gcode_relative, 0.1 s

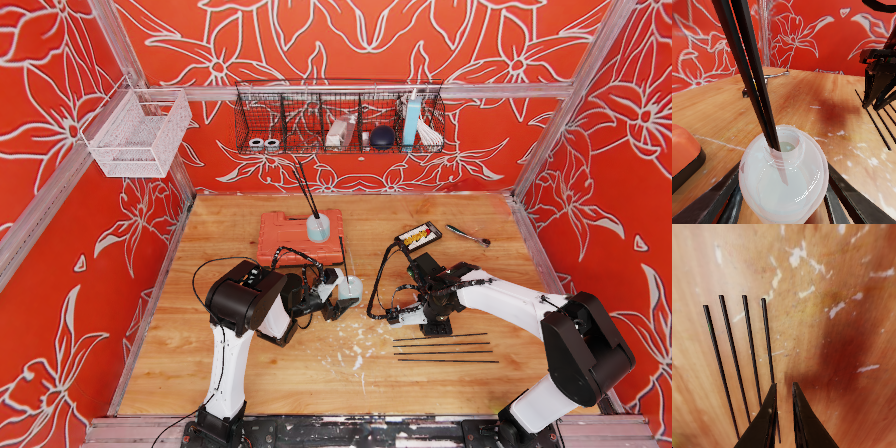R 237 -157 35, 4 5 -100, 100 3 4, 16. L 345 35 40, 41 -90 -18, -91 -41 1, 68. Camera -130 69 877, 65 0 -76, 0 -100 0

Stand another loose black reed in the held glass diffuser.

T1 G91 G1 X-0.2 Y-0.2 Z-1.3 A-0.2 B0.1 C-0.1 S16.2
T2 G91 G1 X0.0 Y0.0 Z0.0 A0.0 B0.0 C0.0 S59.4
